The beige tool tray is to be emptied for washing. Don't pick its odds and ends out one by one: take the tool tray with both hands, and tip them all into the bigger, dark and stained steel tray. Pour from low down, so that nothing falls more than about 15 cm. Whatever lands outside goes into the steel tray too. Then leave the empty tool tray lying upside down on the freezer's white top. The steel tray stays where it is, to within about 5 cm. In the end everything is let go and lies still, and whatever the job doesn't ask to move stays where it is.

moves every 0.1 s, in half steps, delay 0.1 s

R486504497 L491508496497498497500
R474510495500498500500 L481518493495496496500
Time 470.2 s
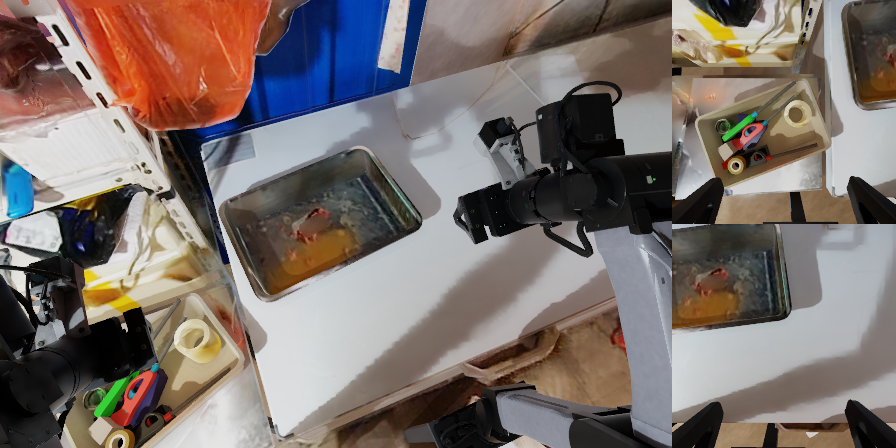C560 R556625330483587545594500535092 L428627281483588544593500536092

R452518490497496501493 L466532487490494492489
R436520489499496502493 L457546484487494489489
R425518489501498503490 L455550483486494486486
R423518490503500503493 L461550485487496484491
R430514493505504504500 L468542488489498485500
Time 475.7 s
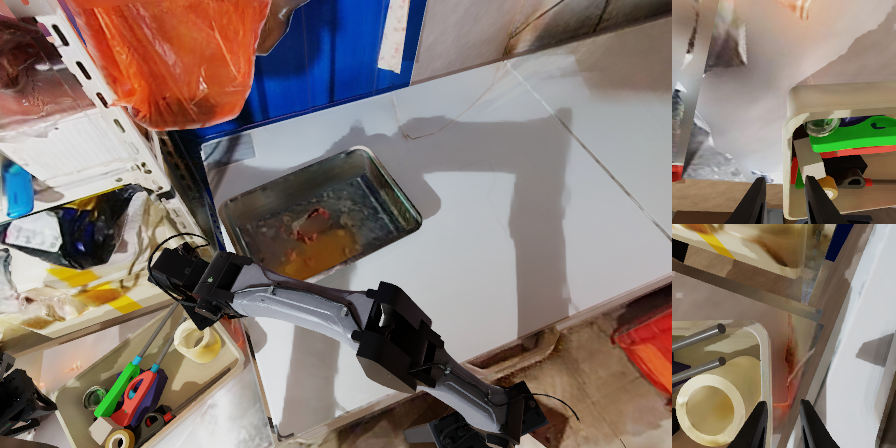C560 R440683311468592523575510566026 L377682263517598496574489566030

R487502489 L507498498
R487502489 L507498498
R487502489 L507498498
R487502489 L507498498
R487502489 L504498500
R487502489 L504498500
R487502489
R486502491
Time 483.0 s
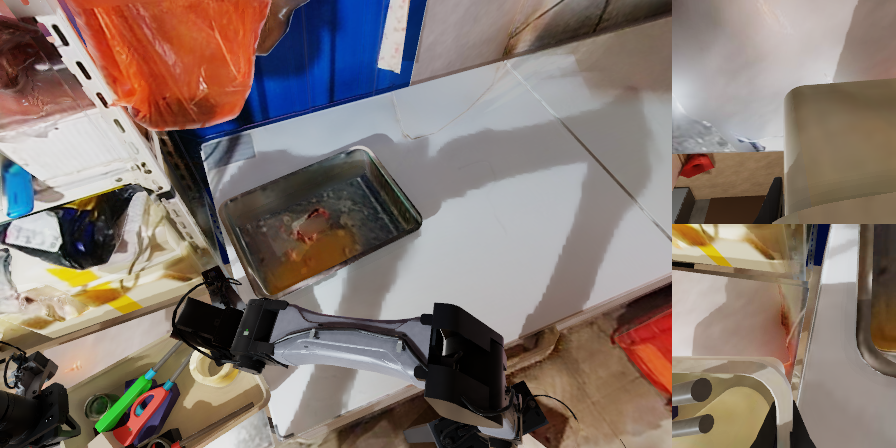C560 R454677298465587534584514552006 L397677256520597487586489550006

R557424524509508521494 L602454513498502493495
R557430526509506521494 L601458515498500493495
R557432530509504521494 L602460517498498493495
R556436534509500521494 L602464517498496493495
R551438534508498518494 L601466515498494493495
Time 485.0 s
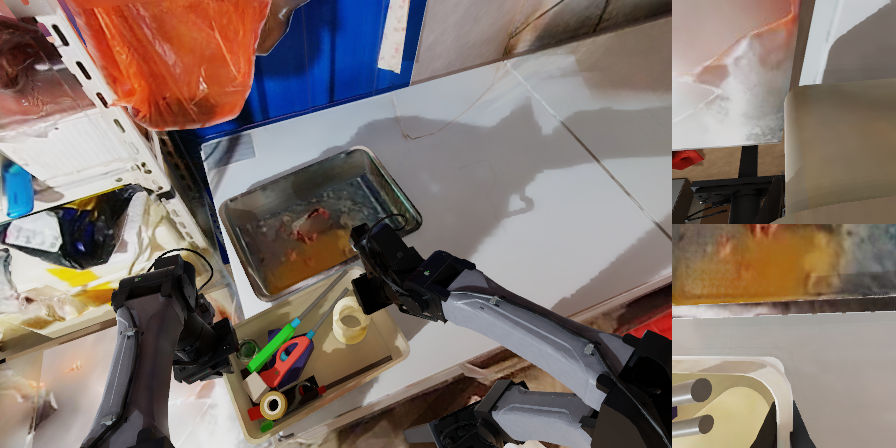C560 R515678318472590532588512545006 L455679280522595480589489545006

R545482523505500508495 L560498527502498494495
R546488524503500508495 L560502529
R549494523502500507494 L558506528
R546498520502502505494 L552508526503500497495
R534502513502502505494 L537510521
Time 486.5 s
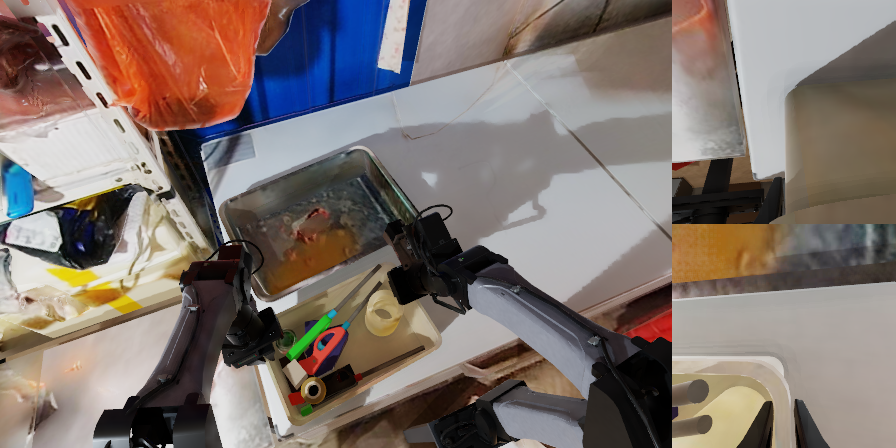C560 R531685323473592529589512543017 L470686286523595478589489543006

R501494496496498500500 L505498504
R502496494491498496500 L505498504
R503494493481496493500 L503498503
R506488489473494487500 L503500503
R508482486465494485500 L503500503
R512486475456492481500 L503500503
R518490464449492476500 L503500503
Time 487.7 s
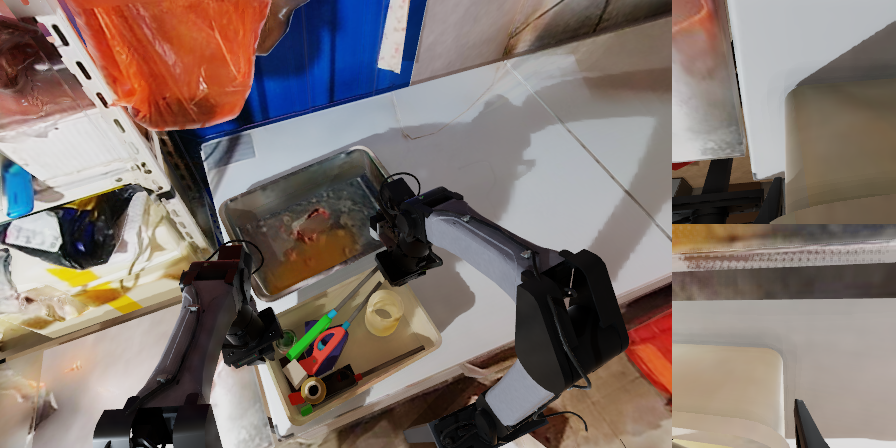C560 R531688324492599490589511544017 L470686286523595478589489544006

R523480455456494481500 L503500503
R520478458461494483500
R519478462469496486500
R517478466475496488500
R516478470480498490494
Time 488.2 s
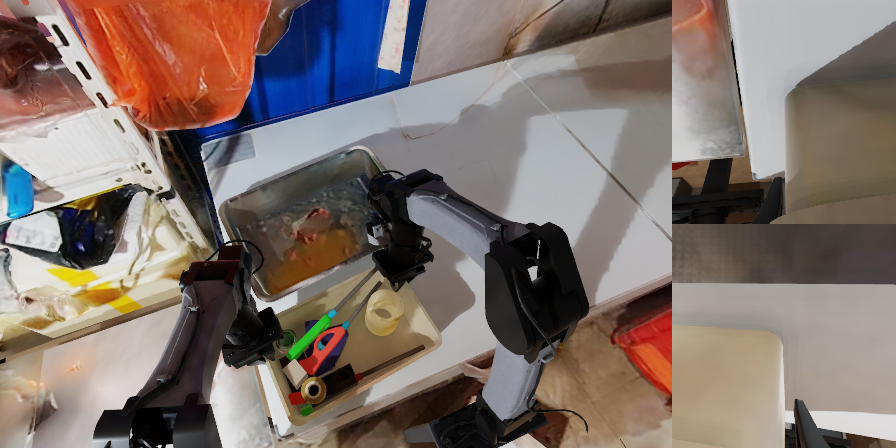C560 R532688321501596472589512544017 L470686286523595478589489544006

R515478471483498494494
R514478473485498494500 L501500503
R516478476488498493500 L501500503
R517478477488498491500
R516478476488498491500
R518478475488498493488
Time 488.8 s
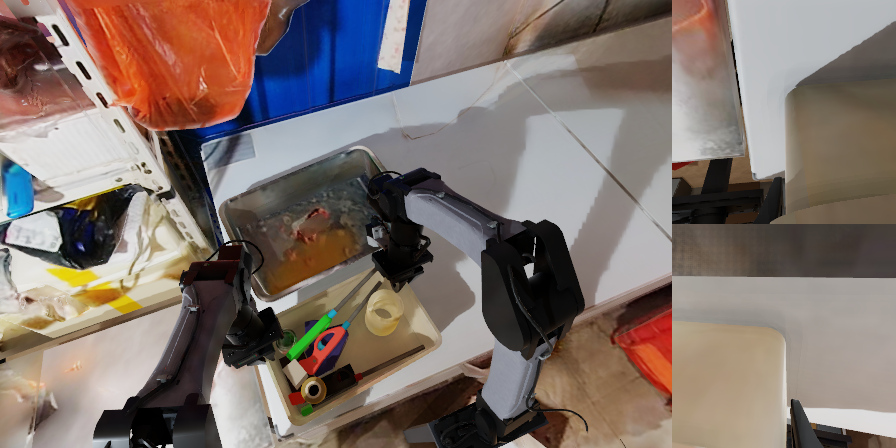C560 R532688320501595469589513544012 L470686286523595478589489544006

R517478477488498491488
R517478477488506493493
R516478476485510494494
R516478476485510494494
R516478476485510494494
R516478476485510494494
R516478476485510494494
R514478475485510494494
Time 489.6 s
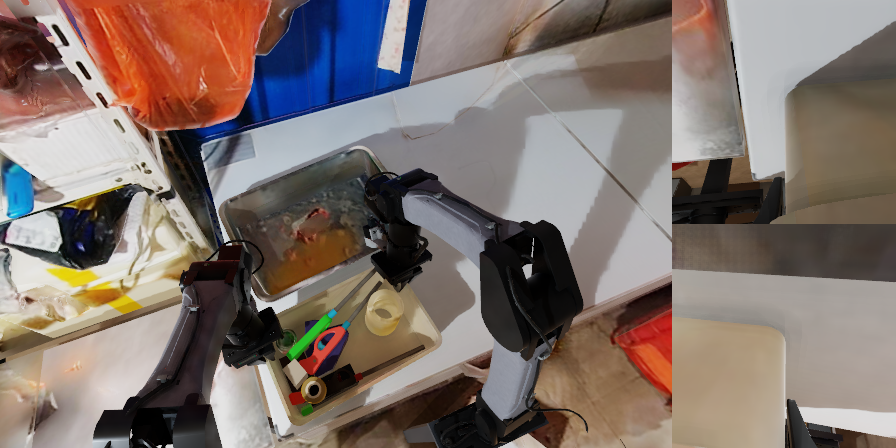C560 R532688320504595470586511549006 L470686286523595478589489544006

R514478473485510494494
R515478471485510494494
R515480471485510494494
R515480471485510494494
R515480471485510494494
R516468470488510498494 L502486494
R517454468492510499494 L502472488503500503495
R517434466499508504494 L504444478507498505495
R516410463504506506494 L506418468508498507495
R509392476517504513494 L501394470515498512495
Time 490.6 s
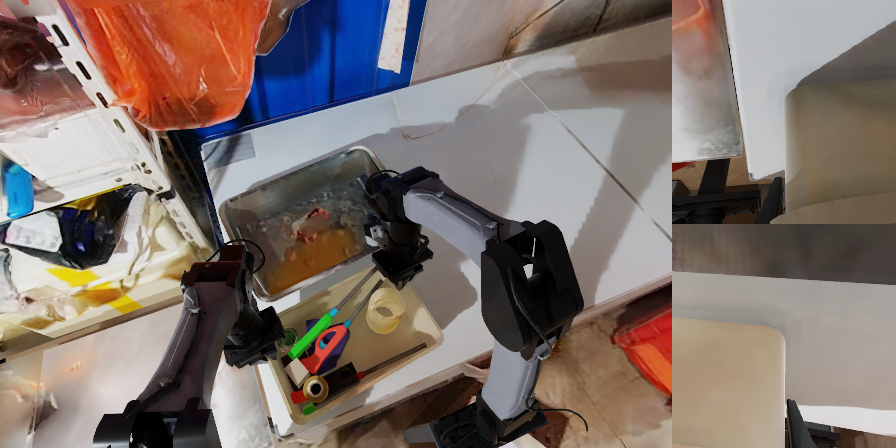C560 R533686321504596472586510549006 L471685286523595480589488544006

R502386488523502517494 L495384473518498515495
R492384510530500522494 L490380488521498519495
R486382531538498525494 L487378499525500520495
R485378550541498526494 L485376522528500521495
R485376561543498527494 L486376537532500523495
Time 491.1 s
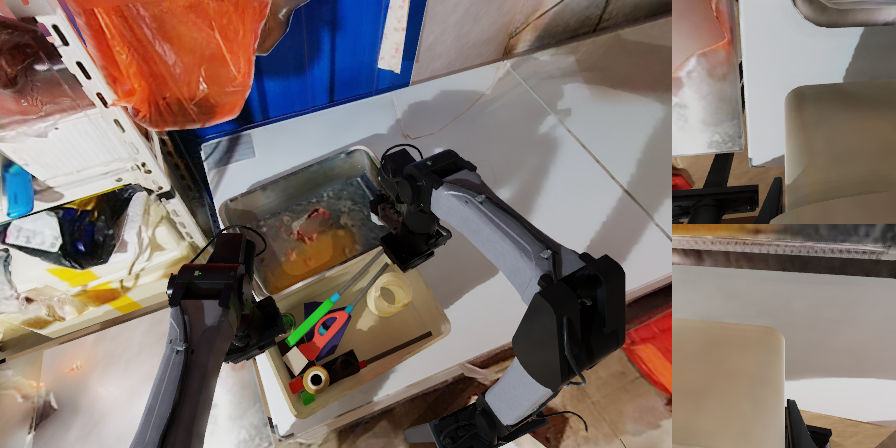C560 R532668325496599490585509552006 L471668290514599499590488543006

R483386579541498526494 L484388558530500522495
R482398592538498525494 L483402573527500519495
R481422606533498521494 L481424589523502517495
R474446619525496518494 L478446597518500515495
R465458626526494521494 L475454606520498516495
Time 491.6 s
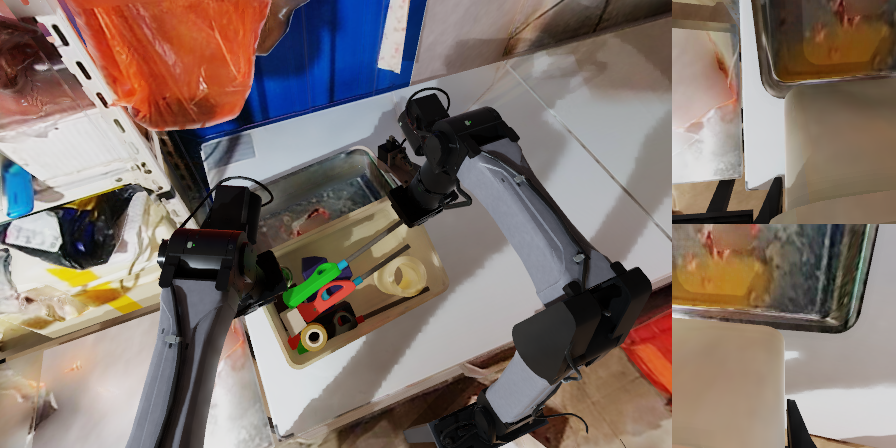C560 R532651342485598512585506553006 L470651307503598520591489540006

R462454629530494522494 L471450611525498518495
R457446631538494525494 L467444620533500521495
R450442637543494527494 L464440630541500522495
R442444647551494530494 L459442641550500521495
R434444657558494533494 L455444652558498522495
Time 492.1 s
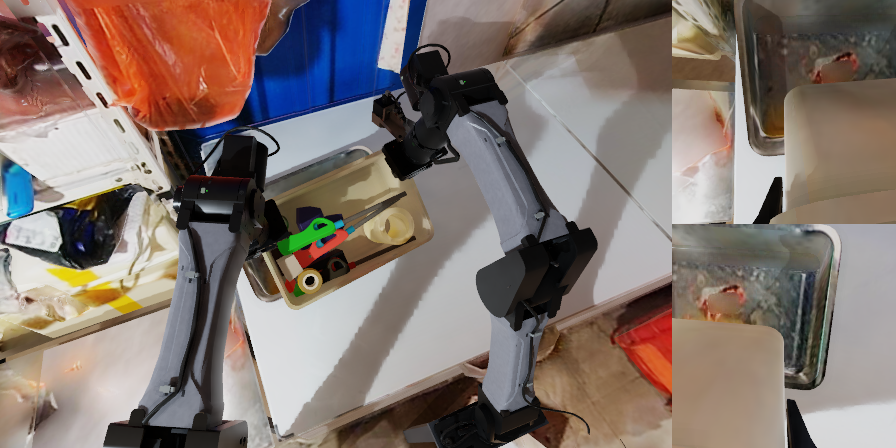C560 R528648367478595524583505555006 L468648330495595532591491541006

R430454651560492533494 L451452646560498523495
R428458644560492533494 L449456641560498523495
R429460631561492532494 L451460629558498522495
R432464624559492531494 L452466621556498521495
R434472612557492530494 L454470611556498521495
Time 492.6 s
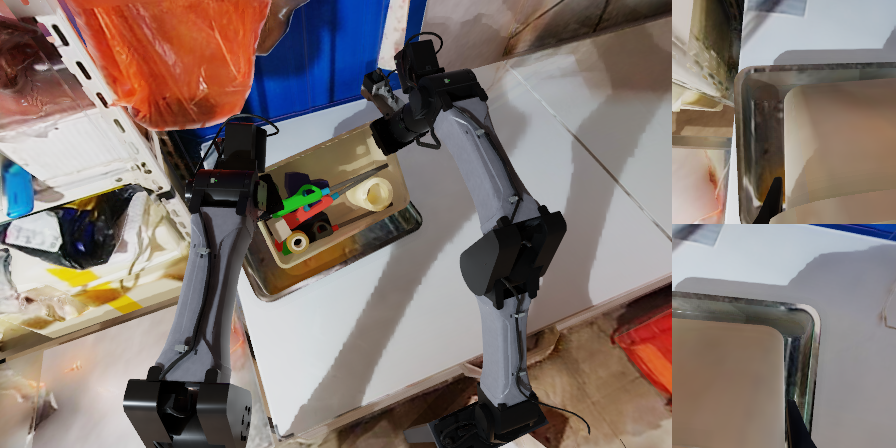C560 R521650387468585541582503557006 L462652350485585550591492541006

R436470606557494530494 L453468606556498521495
R441458593561494532494 L457456597558500522495
R447438585564496535494 L456438593561500525495
R455416575568498534494 L460422588565502525495
R466382568573502534494 L467400588570504524495
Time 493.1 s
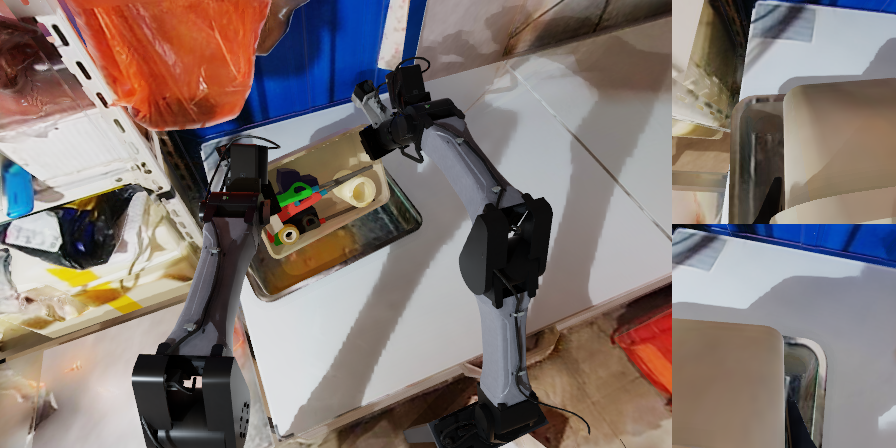C560 R515664397459577549580504560006 L457664358477578559591495542006

R475348559580504532494 L472376586574506524495
R476346546577504534494 L474368574574504526495
R480344531577502534494 L477364555572502525495
R481342523577500534494 L479360543572500525495
R485342511578498532494 L484358530571498523495
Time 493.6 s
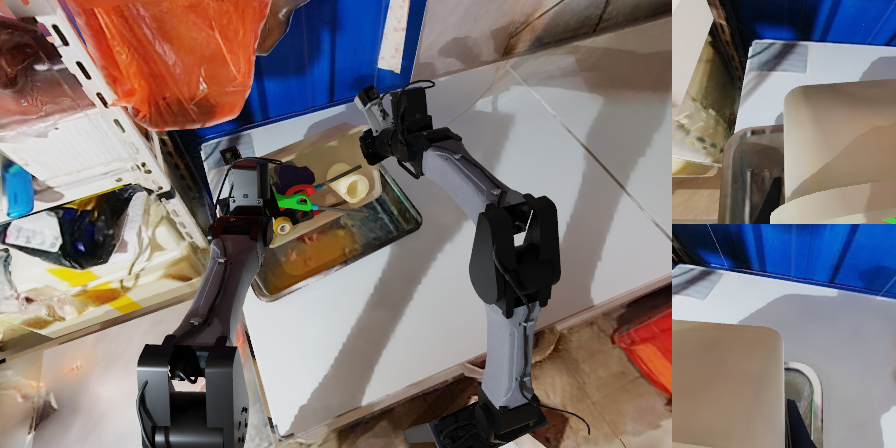C560 R515665401455562564582501557006 L455666365473562573593496538006

R486340508578496532494 L488354521571496523495
R491338501578496532494 L491350514571496523495
R493336495579496530494 L491346507573494521495
R495334490580496531494 L492344503573496521495
R499330487580496531494 L494338500573496521495
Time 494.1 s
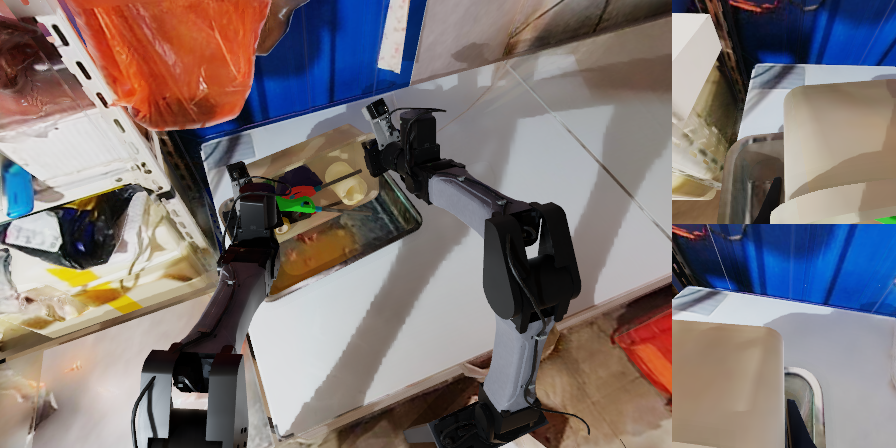C560 R516665398450547573583499556006 L455666362469547583593498537006

R502326484580496531494 L497336497573496521495
R503324480582496531494 L500334496575496522495
R507322477582498531494 L499334491575496522495
R508324473582498531494 L497336490573496521495
R509328471580498531494 L498340489571496521495
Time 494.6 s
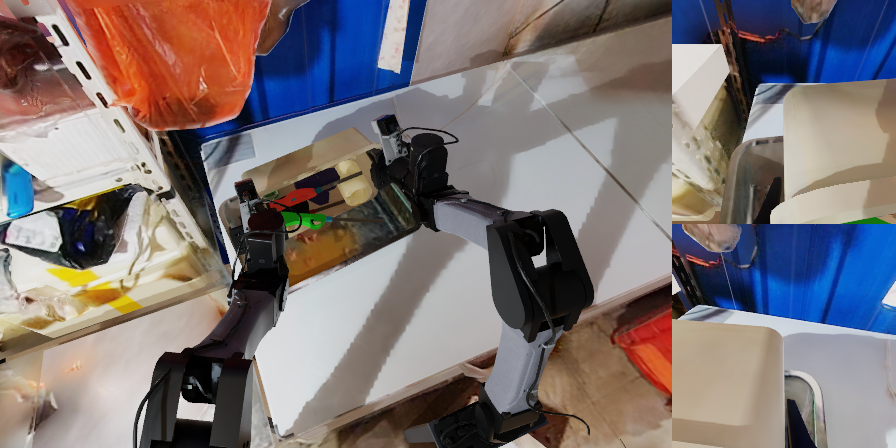C560 R518664394447529579583498556006 L457666358465529589593500536006

R511330470580498531494 L501344487571496521495
R511332470581500529494 L500348489569498520495
R511334470579500528494 L499352491569498522495
R512344475577500527494 L500366496565498520495
R513360477574502526494 L503384499561500521495
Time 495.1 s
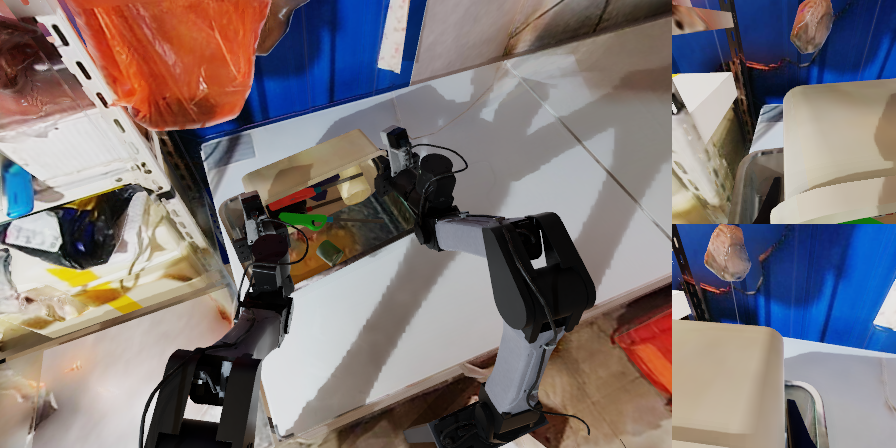C560 R519660390445512582583497556006 L458662354463512592593503537006

R510380480568502524494 L498402499554500521495
R508392479564502524494 L497414501550500521495
R506390483562502523494 L497410503549500523495
R506384483562502523494 L496406505549500523495
R507372481562502523494 L495394502549500523495
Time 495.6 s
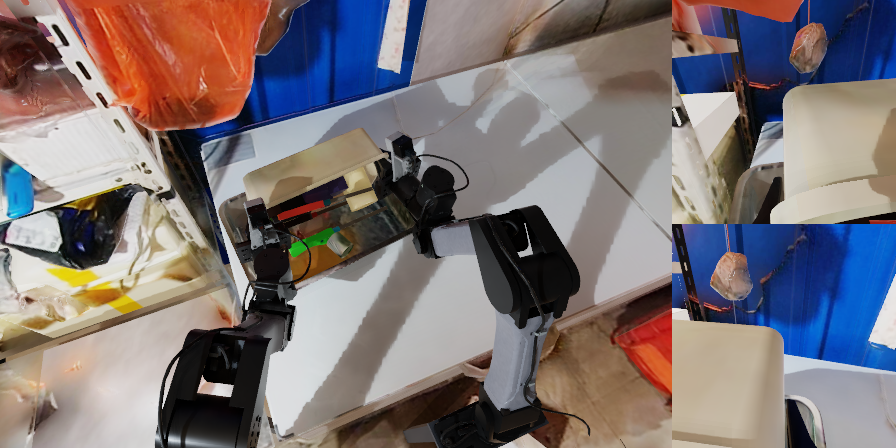C560 R519660390444497583583496556006 L459661355463497593593505537006

R508370479558502522494 L495390502545500521495
R510356474555504519494 L497376497542500520495
R511346470551504517494 L501366492539500517495
R513346466548504514494 L502366490535500515495
R516338463546504513494 L503360486533500515495
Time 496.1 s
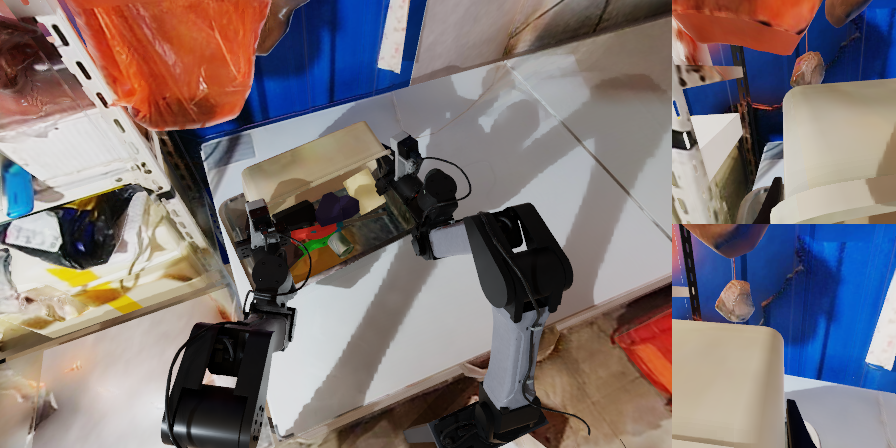C560 R520654390444485582583495555006 L459656355463486592592507538006

R517338461546504513494 L504360484534500513495
R517346461543504512494 L504368484530500511495
R515372465539504510494 L502394488526500510495
R514392469536506507494 L501412492522502509495
R513404471534506506494 L500424494521502508495
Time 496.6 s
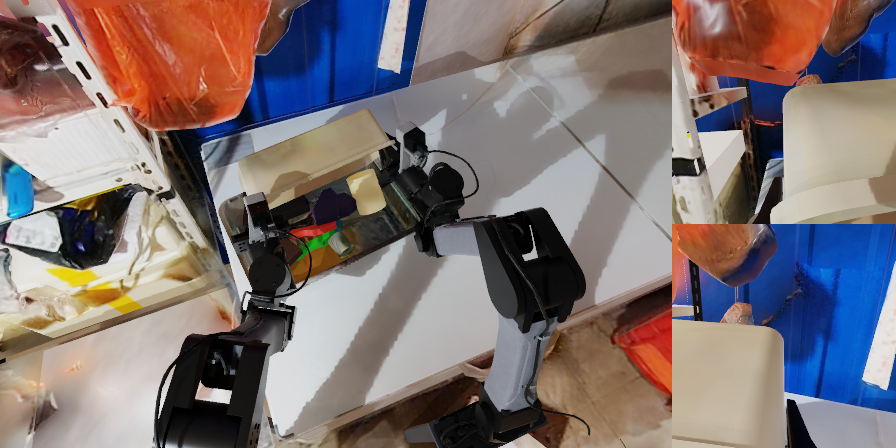C560 R520645388445479581583494555006 L459647353463479591592508539006

R513404471532506506494 L500426494521502508495
R513404471532506506494 L500426494521502508495
R513404471532506506494 L500424494521502508495
R513406473532506506494 L500426494519502507495
R513404473534506506494 L500426494521502508495
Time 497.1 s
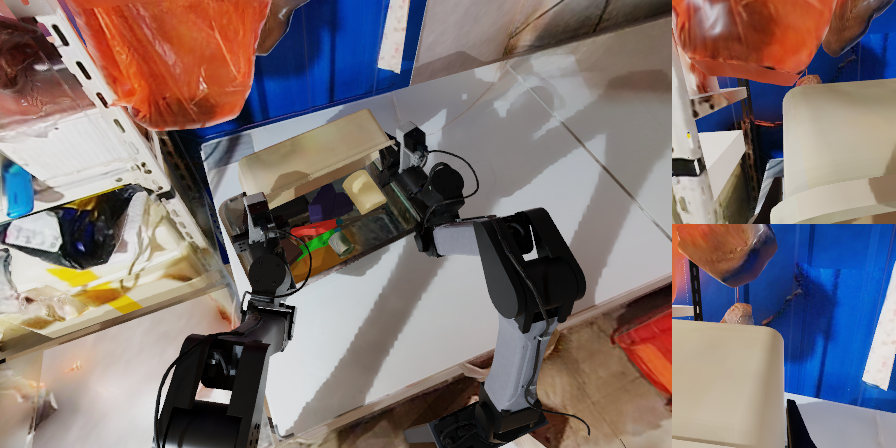C560 R520644388445479581583494555006 L459646353463479591592508539006

R513410473531504508494 L500428496519502507495
R512416475529504507494 L500432496519500507495
R512416475529504507494 L500432496519500507495
R512416475529504507494 L500432496519500507495
R512416475529504507494 L500432496519500507495
R512416475529504507494 L500432496519500507495
R512424475529504507494 L500436496517500506495
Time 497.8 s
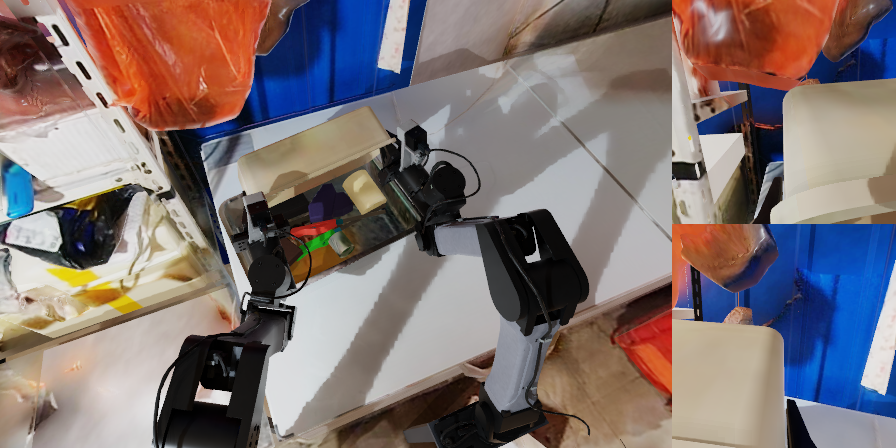C560 R521641388445477580583493555006 L460644353464477590592507539006

R508440479523504507494 L499450497512500507495
R502464484518502505494 L496472499507498505495
R501478487514502503494 L494486500
R501482487515502501494 L495488502
R501482487515502501494 L493488502
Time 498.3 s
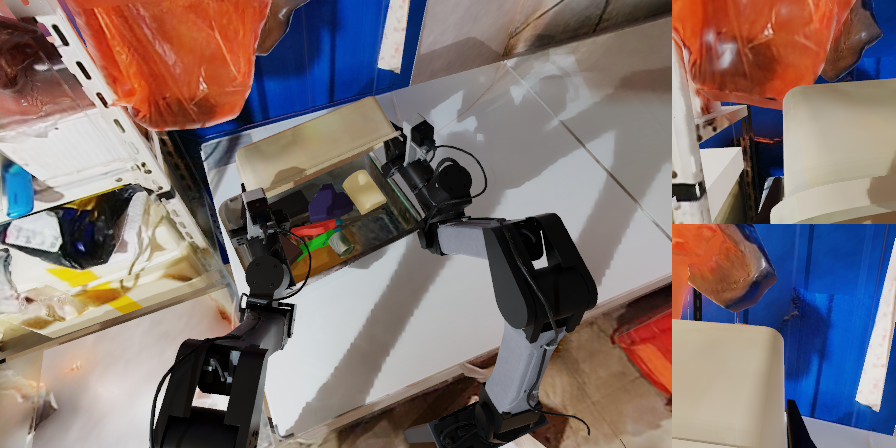C560 R522635386447471579584492554006 L460638352465471589592506538006

R499482487515502501494 L493490502
R499482487513502501494 L493490502
R499484487513502501494 L493490502
R499484487513502501494 L493490502
R499484487513502501494 L493490502
R499484487513500501494 L493490502501498503520
R499484487513500501494 L493490502500498500520
R498484489513500501494 L494492500501500498515
R497484490512500502494 L496496500
R497484490510500502494
R497486492510500502494
